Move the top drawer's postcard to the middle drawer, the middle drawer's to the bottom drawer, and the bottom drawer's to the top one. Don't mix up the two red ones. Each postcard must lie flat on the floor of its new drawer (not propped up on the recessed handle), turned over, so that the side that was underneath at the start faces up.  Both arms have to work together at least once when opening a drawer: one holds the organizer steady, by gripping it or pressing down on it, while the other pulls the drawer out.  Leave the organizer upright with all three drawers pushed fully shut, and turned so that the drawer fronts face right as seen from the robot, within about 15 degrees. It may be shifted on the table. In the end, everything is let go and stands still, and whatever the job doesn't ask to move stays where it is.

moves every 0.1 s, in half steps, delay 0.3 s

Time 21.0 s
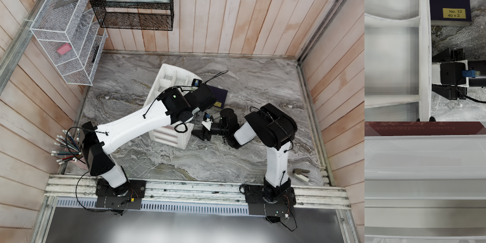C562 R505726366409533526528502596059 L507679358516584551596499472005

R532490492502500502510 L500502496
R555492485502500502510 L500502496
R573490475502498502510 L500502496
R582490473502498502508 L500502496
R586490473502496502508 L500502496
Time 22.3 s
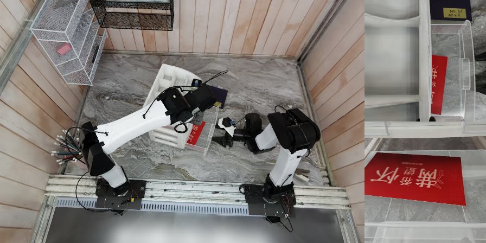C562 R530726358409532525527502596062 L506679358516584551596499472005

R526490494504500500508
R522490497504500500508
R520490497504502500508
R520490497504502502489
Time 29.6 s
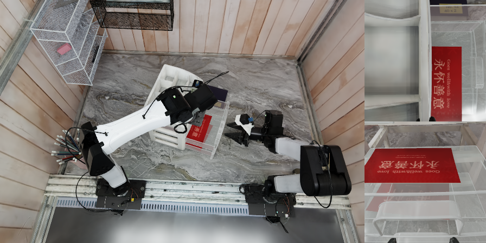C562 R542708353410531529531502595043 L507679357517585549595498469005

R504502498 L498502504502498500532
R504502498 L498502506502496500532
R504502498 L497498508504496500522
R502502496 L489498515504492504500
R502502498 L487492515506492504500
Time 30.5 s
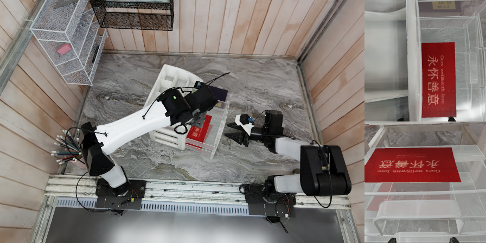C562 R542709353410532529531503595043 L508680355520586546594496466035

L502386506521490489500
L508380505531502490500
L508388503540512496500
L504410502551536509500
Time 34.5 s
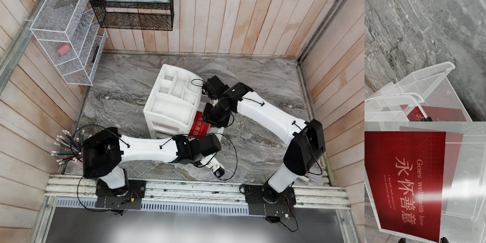C562 R522700356473596507591528469028 L527714333545582536434558451000

L557412545520482461500
L553418543520484463500
L545430539518486467500
L534446530516490475500
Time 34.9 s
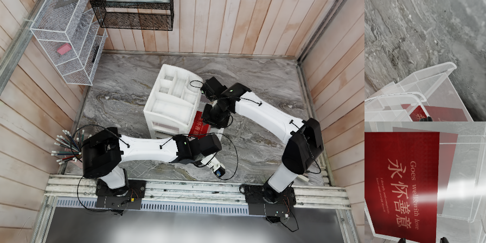C562 R523701356476597506592525469028 L528713333546581537436559451000

L525458520513492479500
L521468515509496483500
L515476509505498488500
L510484505503500492500
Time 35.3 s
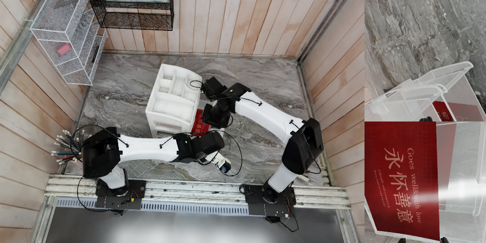C562 R523701356476597507592525469028 L533707337551574544444567451000

L504490502
L502494500
hold
hold
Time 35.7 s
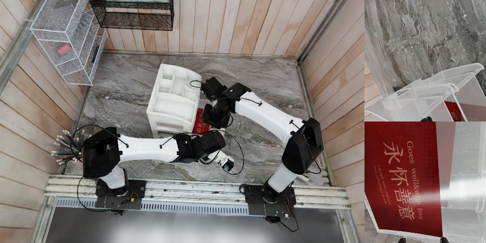C562 R523701356476597507592525469028 L535704338554570547449572453000

hold
L496502498
L498504498
L498506498
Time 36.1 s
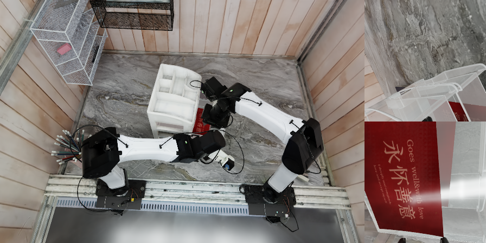C562 R523701356476597507592525469028 L536703338555569548450573453000

L498506498
L498506498
L498506498
L498506498
L495504490
L491502485
R500502496 L484494467
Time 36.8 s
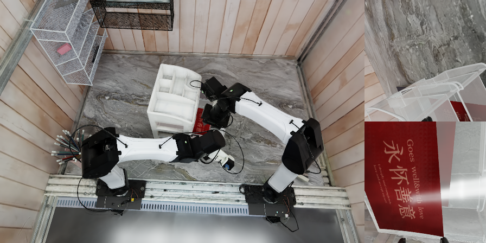C562 R523701356476597507592525469028 L536702338555568548450573454000

R499502490500496500500 L477488451498498502500
R501504480500490500500 L470478434496492502500
R502506468502484500500 L461474424496486504500
R503508458502480500500 L453468427496478506500
R505506454502480502500 L452458431498474506500
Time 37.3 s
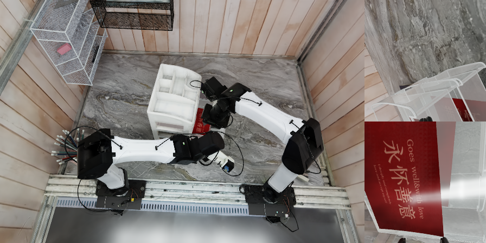C562 R523701356476597507592525469028 L535699335557567548451574454000

R499500460504484504500 L457464451498474506500
R498500462502490504500 L458478469498476506500
R492500468502496502500 L463500490500480508500
R492500470 L470510498500486508500
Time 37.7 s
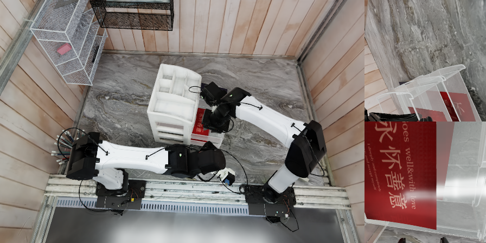C562 R523703350477597505594524476028 L532691322555567549453574451000

R494502470500504502500 L478508501502490506500
R496504464498508500500 L488506499500494504500
R496506462496508500500 L492504497
R498508462494508498500 L494502496
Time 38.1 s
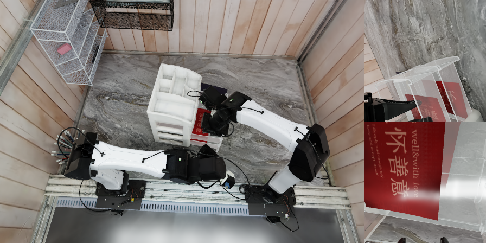C562 R521702347475597506595525480028 L528689319550569553456573448000

R502508468494508498500 L496502496
R504510472494506498500 L498502498
R507510478494504496500
R509510483494502496500
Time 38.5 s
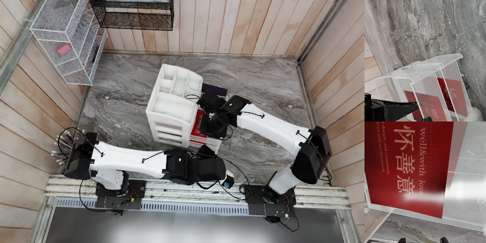C562 R519701345474596509594527478028 L527689319548569554456572447000

R512508501494502496500
R517508521494502496500
R519506543494502496500
R520504563494500496500
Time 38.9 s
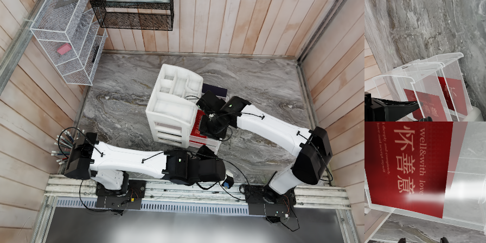C562 R519701345474596509593528477028 L526689319548569554456572447000

R516502565
R516502559496494498500
R513502541496492498500
R510504527496492498500
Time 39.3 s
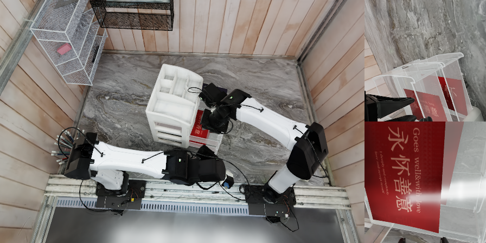C562 R522701352475597508593526473028 L526689319548569554456572447000

R505506510496494498500
R504508500496496498500
R502508496
R502508496
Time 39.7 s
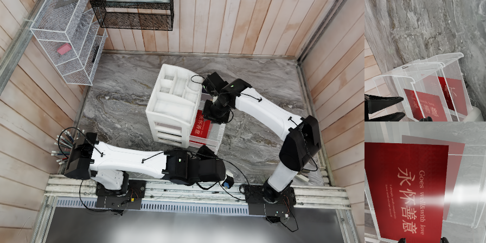C562 R523700361475597508593526474028 L526689319548569554456572447000

R502506498
R502506498
R502506498
R502504500
hold
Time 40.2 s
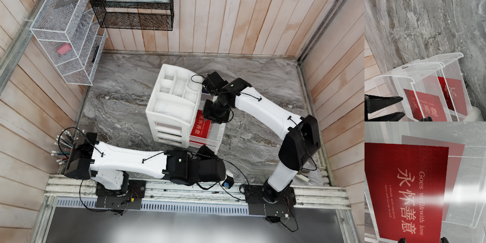C562 R523700360476597507593525475028 L526689319548569554456572447000

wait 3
R500500502 L501500514
R502502502 L502500528
R504502504500498500500 L506500558500504500500
R508502505 L507502584
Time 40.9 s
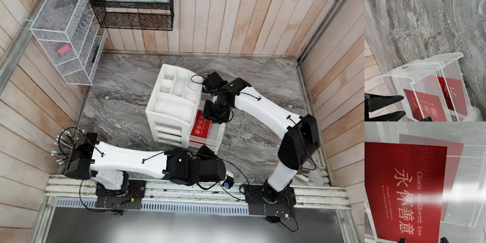C562 R524701360476597506594525475028 L526689319548569554456572447000

R508502505 L508504604500508500500
R506502504500496500500 L513508605498514500500
L516520591498516502500
L519530573498518502500
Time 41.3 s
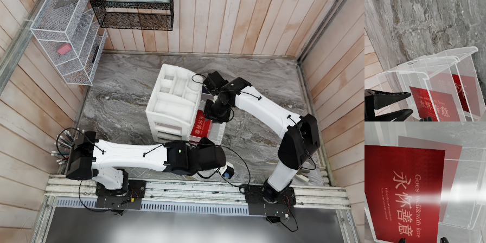C562 R525701361476597506594525476028 L527688329547569556457573447000

L520542539498518500500
L519548519498514498500
L514552505498510498500
L510554501496506500500
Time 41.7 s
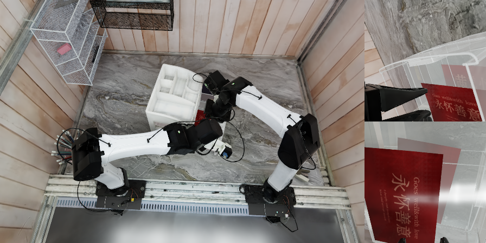C562 R525701362476597506594525477028 L528690345547569555455572447000

L506546502
L504542502
L506538500
L510536497
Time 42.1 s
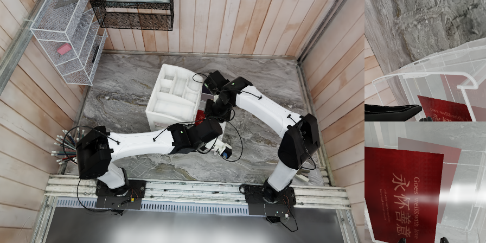C562 R525701362475597506594525477028 L531697347550569553453572449000

L520528495
L527522490
L531514488
L537504486
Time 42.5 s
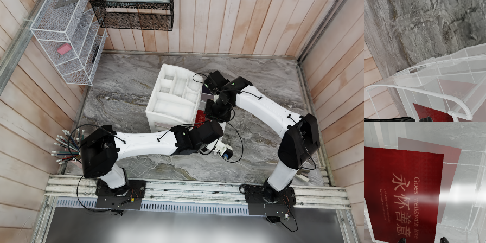C562 R525701362475597506594525477028 L532700347550569553453572449000

L527506488
L520506493
L508508496
L506506494
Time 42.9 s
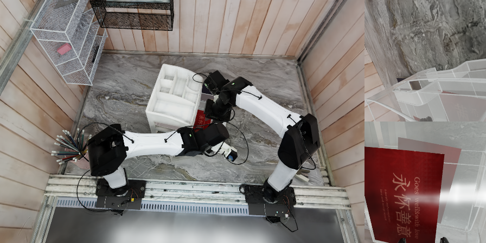C562 R525701362475597506594525477028 L537702346550569552453572450000

L503506492
L503506492
L503506492
L503506492
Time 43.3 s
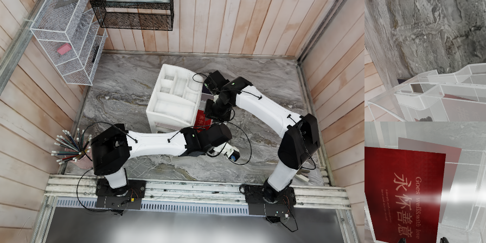C562 R525701362475597506594525477028 L538702346549569553453572450000

L504506494
L504506494
L504504494
L502504494
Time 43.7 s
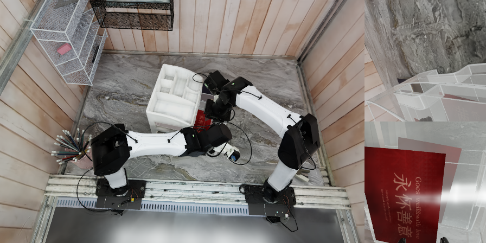C562 R525701362475597506594525477028 L538702346549569553454573449000

L502504496
L502504496
L502504496
L502502496
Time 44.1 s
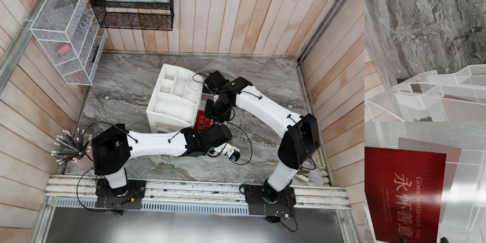C562 R525701362475597506594525477028 L539702346549569553454572449000

L500502496
hold
hold
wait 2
R504506500
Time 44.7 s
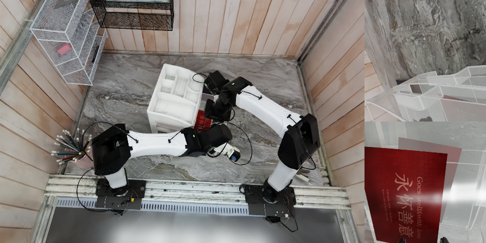C562 R525701362475597506594525477028 L539703346550569552454572448000

R508510500500502498500
R512516497
R512514499500504498500
R510510503
R506508506
R502508508
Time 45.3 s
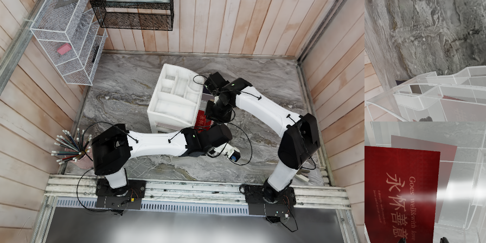C562 R526704360477597504594523476028 L539703346550569552454572448000

R500508506
R499508508506502502500
R499510508506502502500
R499510508506502502500
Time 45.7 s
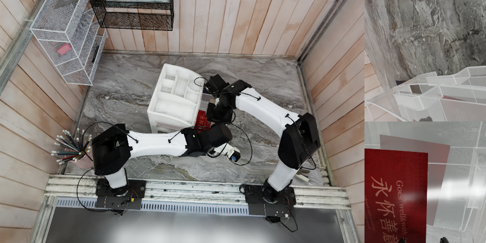C562 R528707360478598502594522475028 L539703345550569552454572448000

R499510508506502502500
R499512508
R499506508
R499506508
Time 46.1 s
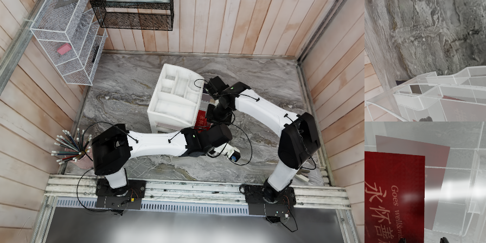C562 R528709360478597503594522475028 L539703345550569552454572448000

R499504508
R498508506
R498510506
R499510508
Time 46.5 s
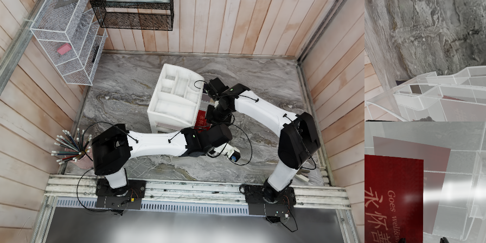C562 R527711360477597503594523475028 L539703345550569552454572448000

R499510508
R498512506
R498514506 L498498506
R500500500500500500500 L497498508
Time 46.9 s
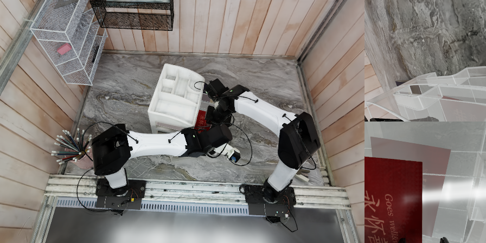C562 R527712360477597503594523476028 L539703345550570551453572449000

L497498508
R500498500 L499498508
R500496502 L498498506
R500494502 L498498504
R500494502 L500498504
R491500509504500500500
R481506517506500500500
R479506517506502502500 L502498502
R479506517506502502500
R477506515506502502500 L504498500
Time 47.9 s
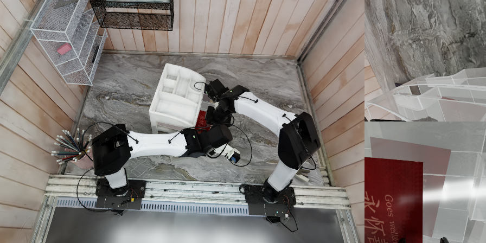C562 R527712360477597503594523476028 L539703344550570551453571449000

R475506516506500504500 L504498502
R473504516506500504500 L506498500
R473506516506500506500 L506498500
R471504516506500506500 L506498500
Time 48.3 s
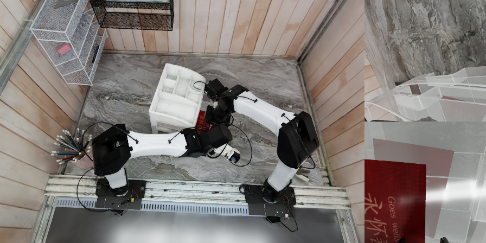C562 R526712361477597504594523475028 L539703345550570551452571449000

R471504516506500508500 L506498502
R471504516506502508500 L506498500
R469504516507502510500 L508498500
R469502514504500508500 L508496500
